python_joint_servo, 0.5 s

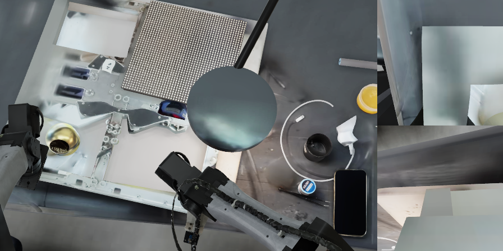R joints 57 119 82 -47 15 -115, 258 9 33, 28 -4 -96, 14 99 1, 21. L joints 14 91 48 -41 -17 -70, 244 421 34, 1 29 -96, 100 -9 -2, 27. Camera 41 20 1076, 33 4 -94, 13 -99 0
right.servo_j([1.000, 2.069, 1.437, -0.815, 0.256, -2.015])
right.gripper.move(0.021)
left.servo_j([0.246, 1.592, 0.829, -0.723, -0.290, -1.223])
left.gripper.move(0.027)

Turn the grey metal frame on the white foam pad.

right.servo_j([1.207, 2.151, 1.579, -1.083, 0.151, -1.493])
right.gripper.move(0.000)
left.servo_j([0.289, 1.682, 0.945, -0.580, -0.125, -0.786])
left.gripper.move(0.000)
